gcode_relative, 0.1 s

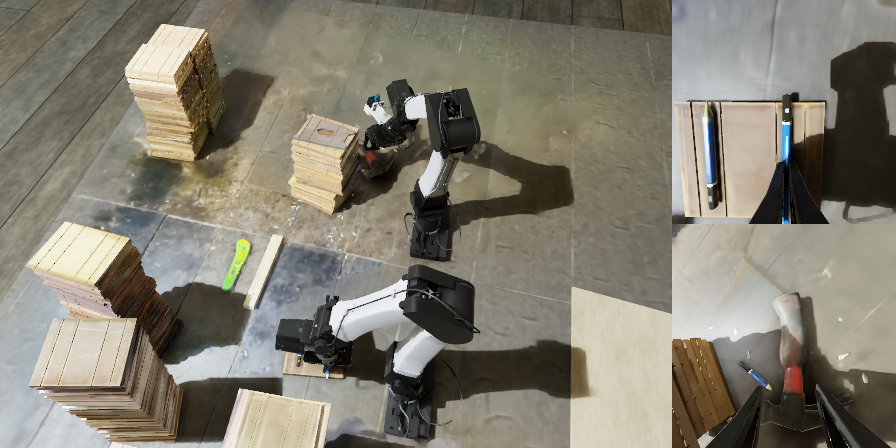R 184 -465 69, 50 -21 -84, -70 -67 -25, 54. L 181 177 24, 5 -34 -94, -99 -11 -1, 8. Camera 55 705 1193, 13 -60 -79, -98 -20 0

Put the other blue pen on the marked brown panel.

T1 G91 G1 X0.0 Y0.0 Z0.0 A0.0 B0.0 C0.0 S53.8
T2 G91 G1 X0.4 Y0.0 Z0.0 A0.0 B0.0 C0.0 S0.0
